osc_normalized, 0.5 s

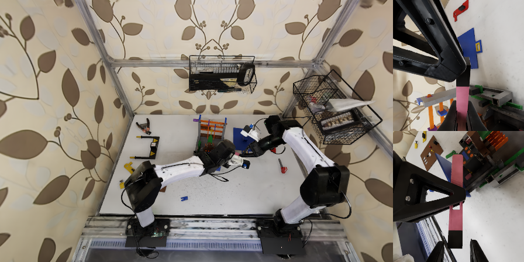R 284 -155 208, -5 71 -70, 61 -54 -58, 28. L 308 -98 188, 62 -54 -57, -57 20 -80, 10. Camera -127 70 889, 63 1 -78, 1 -100 -1

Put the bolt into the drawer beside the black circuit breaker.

[0.001, 0.018, -0.024, -0.002, -0.006, 0.005, 0.47, 0.002, -0.002, -0.002, 0.004, -0.005, -0.006, 1.00]
